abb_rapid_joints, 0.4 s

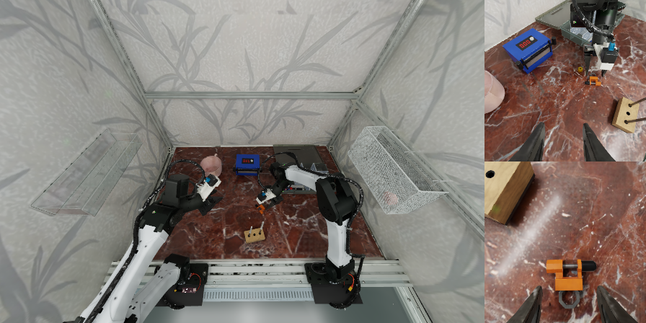R joints 25 123 86 -61 -38 -102, 290 -54 35, -35 52 -78, 83 56 0, 50. L joints -13 52 49 -38 31 25, 247 161 224, 52 -64 -57, -78 -63 0, 36. Camera -45 55 798, 63 1 -77, 0 -100 -1
T_ROB_R: MoveAbsJ [25.1,123.1,86.2,-60.5,-37.6,-101.5], vmax, fine, tool0;
T_ROB_R: g_MoveTo 50.5;
T_ROB_L: MoveAbsJ [-12.5,52.0,48.5,-37.8,30.8,24.9], vmax, fine, tool0;
T_ROB_L: g_MoveTo 36.2;

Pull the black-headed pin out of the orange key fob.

T_ROB_R: MoveAbsJ [24.7,124.3,86.6,-61.4,-41.5,-102.8], vmax, fine, tool0;
T_ROB_R: g_MoveTo 51.5;
T_ROB_L: g_MoveTo 36.7;
